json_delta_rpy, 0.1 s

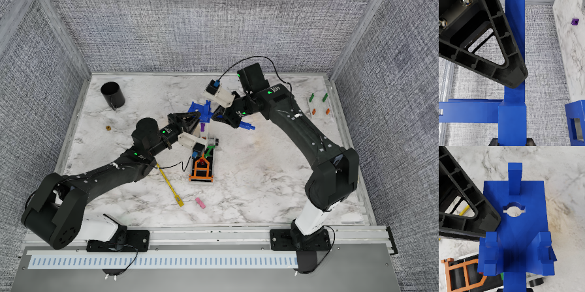R 345 -20 239, 19 71 -68, 94 -32 -7, 14. L 342 40 240, 66 -75 -6, -4 4 -100, 17. Camera -144 -15 923, 48 -2 -87, -1 -100 2

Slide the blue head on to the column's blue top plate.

{"right": {"position": {"x": -1.3, "y": -0.9, "z": -0.6}, "rotation": {"roll": -0.2, "pitch": 0.0, "yaw": 0.3}, "grip": 0.00}, "left": {"position": {"x": 0.1, "y": 0.0, "z": 2.5}, "rotation": {"roll": -0.2, "pitch": -0.6, "yaw": -0.1}, "grip": 0.42}}
